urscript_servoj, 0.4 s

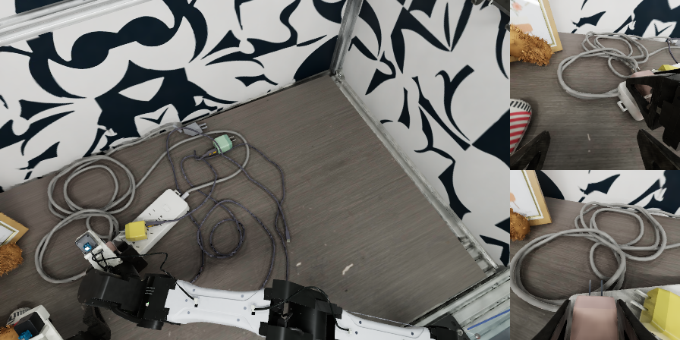R joints 55 159 138 -13 31 21, 480 211 51, 83 28 -48, 31 -95 -2, 50. L joints 4 91 21 45 9 -3, 386 307 64, 90 -9 -42, -6 -99 10, 95. Camera 164 -9 776, 43 -20 -88, -45 -89 -1
servoj([0.9514, 2.7702, 2.4066, -0.2309, 0.5430, 0.3609]) # right
rq_move(122) # right
servoj([0.0642, 1.5967, 0.3741, 0.7929, 0.1494, -0.0473]) # left
rq_move(0) # left

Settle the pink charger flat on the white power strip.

servoj([0.9648, 2.6491, 2.3429, -0.2939, 0.5494, 0.3700]) # right
rq_move(120) # right
